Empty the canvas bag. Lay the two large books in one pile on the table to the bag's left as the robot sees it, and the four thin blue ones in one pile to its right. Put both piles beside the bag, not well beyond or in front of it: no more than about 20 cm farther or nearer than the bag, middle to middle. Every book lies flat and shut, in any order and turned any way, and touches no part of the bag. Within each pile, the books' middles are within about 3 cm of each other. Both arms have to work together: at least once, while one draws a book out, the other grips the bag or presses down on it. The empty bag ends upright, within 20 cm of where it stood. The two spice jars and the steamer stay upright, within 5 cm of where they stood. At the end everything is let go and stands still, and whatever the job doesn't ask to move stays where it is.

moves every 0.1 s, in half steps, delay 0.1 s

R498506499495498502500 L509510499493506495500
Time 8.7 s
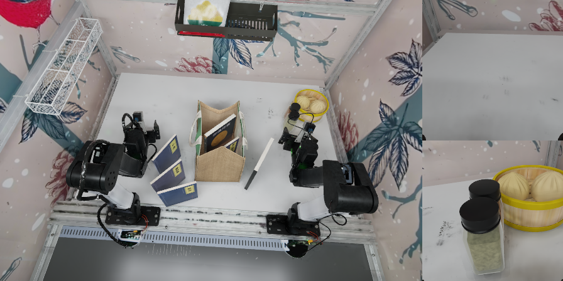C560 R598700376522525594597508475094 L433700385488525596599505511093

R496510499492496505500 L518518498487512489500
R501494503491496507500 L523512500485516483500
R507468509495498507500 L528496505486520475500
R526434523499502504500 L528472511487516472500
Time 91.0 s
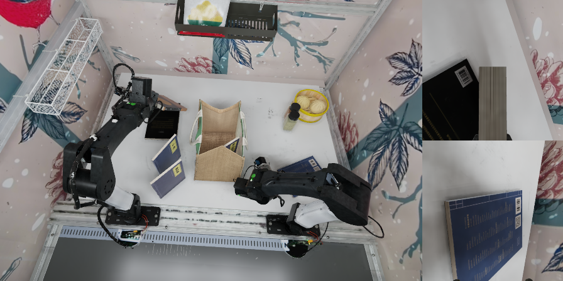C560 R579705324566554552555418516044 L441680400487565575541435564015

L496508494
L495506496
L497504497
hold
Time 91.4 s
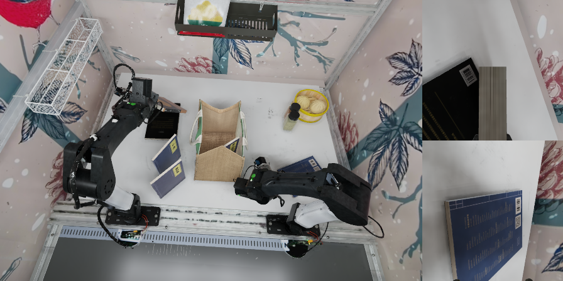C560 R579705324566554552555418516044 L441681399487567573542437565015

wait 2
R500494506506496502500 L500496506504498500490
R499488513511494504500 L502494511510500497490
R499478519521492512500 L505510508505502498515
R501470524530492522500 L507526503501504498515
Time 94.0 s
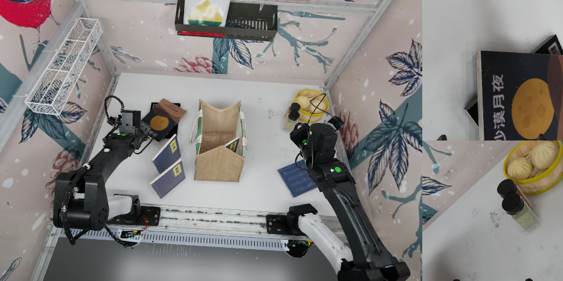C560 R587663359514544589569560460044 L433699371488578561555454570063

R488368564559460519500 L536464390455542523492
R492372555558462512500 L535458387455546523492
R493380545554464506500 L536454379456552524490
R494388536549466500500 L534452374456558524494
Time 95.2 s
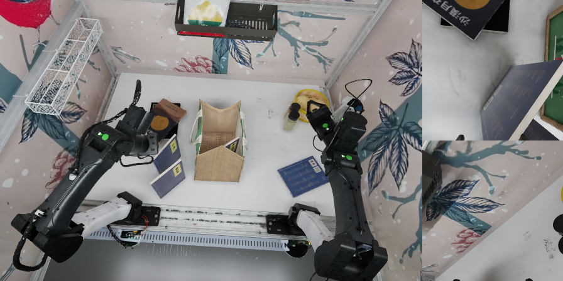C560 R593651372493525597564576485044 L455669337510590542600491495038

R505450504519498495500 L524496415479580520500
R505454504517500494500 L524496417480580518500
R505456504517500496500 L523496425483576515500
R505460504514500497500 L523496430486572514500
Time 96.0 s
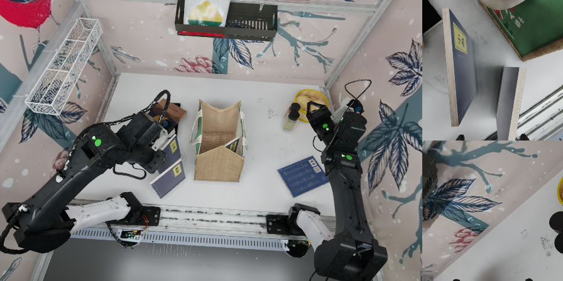C560 R593653371494527596563576483044 L465662324526591531576501434038

R507458505516502498500 L506500472493524506500
R507458505516500498500 L504504478494516504500
R507458505516500498500 L501506481492510503500
R505456504517500496500 L498506482490506503500
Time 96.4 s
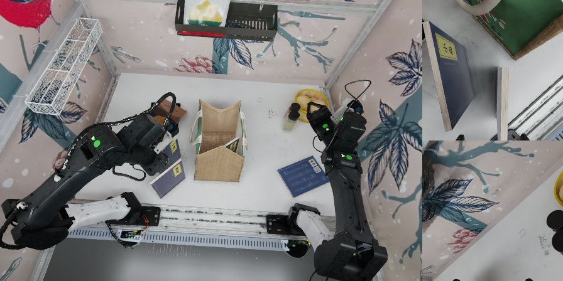C560 R594654371495528596562576481044 L467661323528591531570503429038

R502454505519498496500 L498506482490506503500
R502454505519498496500 L496506481490504503500
R502452505519498496500 L496508481490504503500
R502452505519498496500 L496508481490504503500
R502452505519498496500 L496508481490504503500
R502452505519498496500 L496508481490504503500
R502454505519498496500 L496508481490504503500
R502454505519498495500 L496508481490504503500
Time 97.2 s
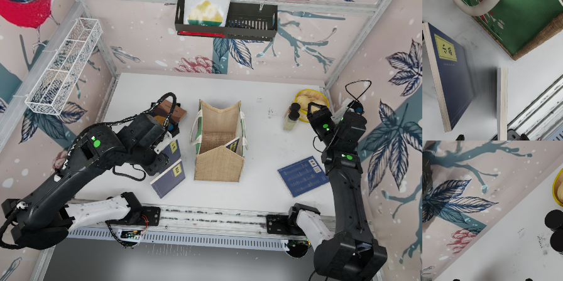C560 R594653371496528596562576481044 L467661323528591530570502428038

R500458504517498496500 L495506485492504503500
R499462504515498495500 L495506490494502504500
R499464504514498497500 L497504492
R499466504512498496500 L497504492
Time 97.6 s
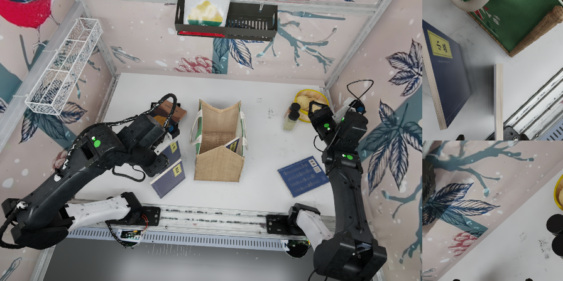C560 R595652372496526596562576482044 L467662322528592528569501427038

R497466503512498496500 L496502494
R499466504512498496500 L495502496
R497470503512498496500 L495502496
R497472503512498496500 L495502496
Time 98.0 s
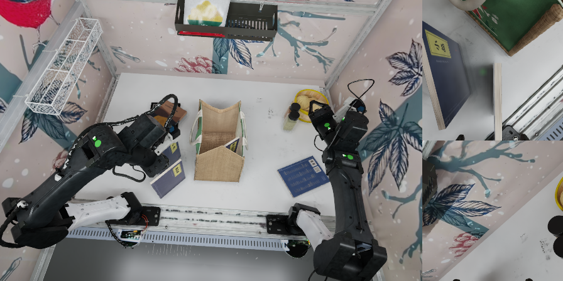C560 R595651372496526597562576482044 L467662321528592528568501427038

R497472503512498496500 L495502496
R497472503512498496500 L495502496
R497472503512498496500 L495502496
R497472503512498496500 L495502496
R497476501510498497500 L497502497
R497482501507498498500
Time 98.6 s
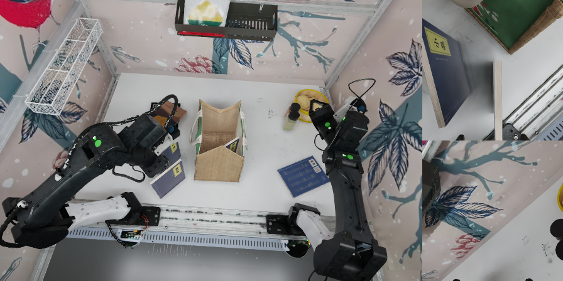C560 R595650372496523597563576485044 L467662321527592527568501427038

R498488499
R496490499
R496490499
R496492499
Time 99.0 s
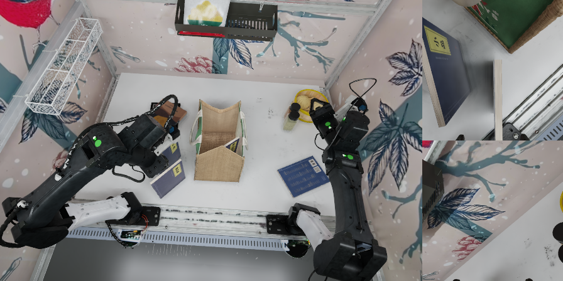C560 R595649372496522598563576485044 L466662321527593527568501427038

R496492499
R496490499
R496492499
R496492499
R496492499
R496492499
R496492499
R496492499
R498492499 L504504506503496499500
R498494499 L510508513503490497500
L513526510503490497500
L517546507503492499500
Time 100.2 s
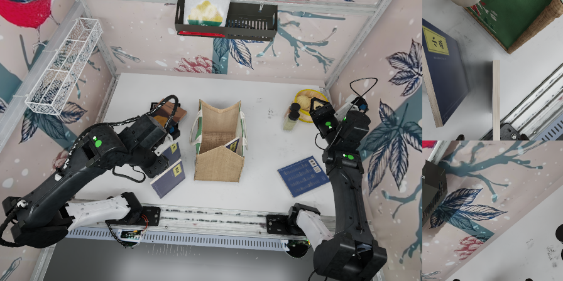C560 R594648372495521598563576487044 L468663321528592526569500428038

L514556503502496501500
L513552505502498501500
L509544510
L506542511505498498500
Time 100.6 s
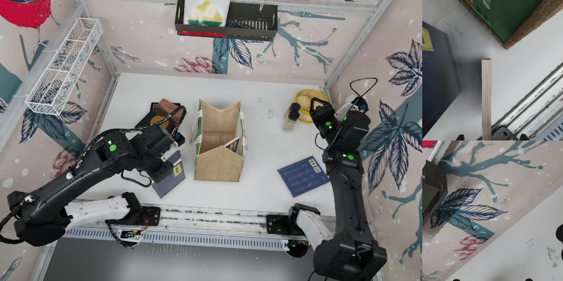C560 R594648372495521598563576487044 L469673319525594523569499428038

L505544510505498498500
L505542510505498498500
L501536509
L501532509504498500500
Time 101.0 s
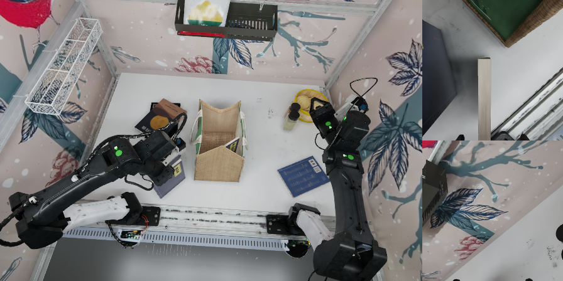C560 R594648372495521598563576487044 L469680319524594523569499428038

L497524507
L496520505503498503500
L494514504503498503463
L494510504503498503463
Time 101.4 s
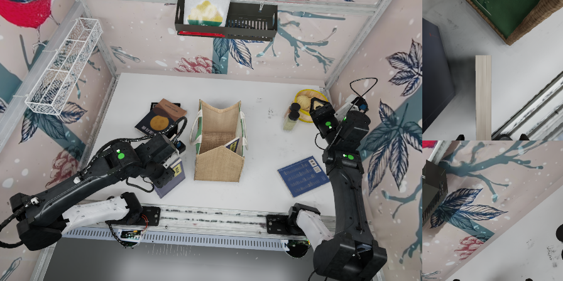C560 R594648372495521598563576487044 L468682318524594522569499428015

L494510504503498503485
L497510503502500501493
L494510500499500502493
L493512497499500504493
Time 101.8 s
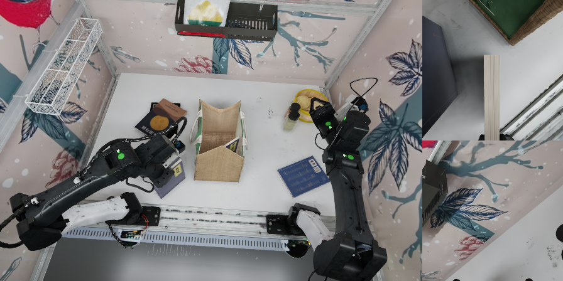C560 R594648372495521598563576487044 L468682319523594524570501428008

L493508497
L491502495497498503493
L491486495498498499493
L491468495499496497493
L496454499500496494493
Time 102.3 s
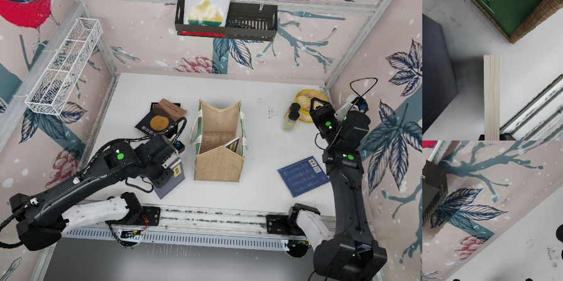C560 R594648372495521598563576487044 L467681318523595523570500428008

L501448503504496491493
L504456506506496490493
L506466511508496490493
L505478510507496492493
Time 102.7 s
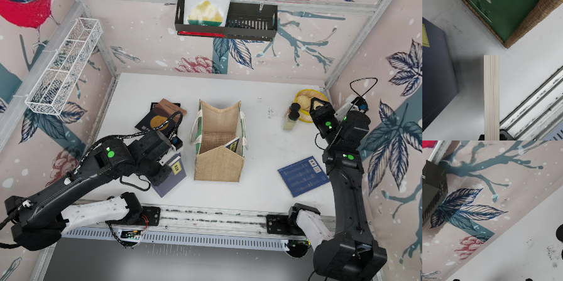C560 R594648372495521598563576487044 L468674318527593525570498429008

L503486510506498496493
L503490508504498495493
L503490508504498495493
L503490508504498495493
L503490508504498495493
L503490508504498495493
L503490508506498496493
L503490508506498496493
L503492508
L503492508
L503492508
L503492508
L501494496495492496493
L497496486487484495493
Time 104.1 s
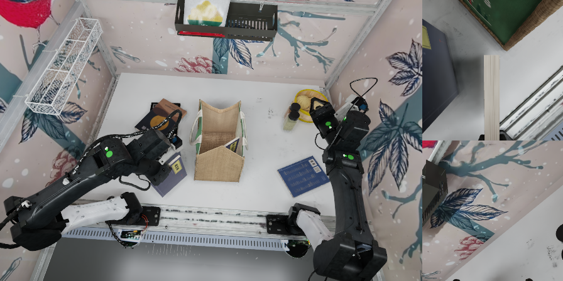C560 R594648372495521598563576487044 L468674318528593525571498429008

L494492476478470491493
L493490469470460488493
L494484459462450487493
L497480454456442485493
